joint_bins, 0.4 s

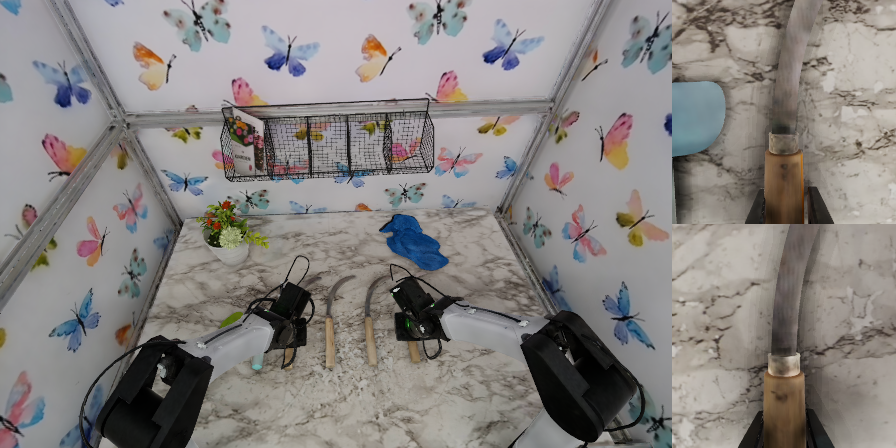R joints 29 100 53 -24 12 29, 320 -157 16, 37 -1 -93, -1 -100 0, 23. L joints -30 98 52 -24 -10 -28, 320 160 18, 38 0 -93, 0 -100 0, 22. Camera -51 46 831, 68 -2 -73, -5 -100 -1

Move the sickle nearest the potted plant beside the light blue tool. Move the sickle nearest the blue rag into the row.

128 129 130 126 127 128 138 128 128 128 128 128 128 137
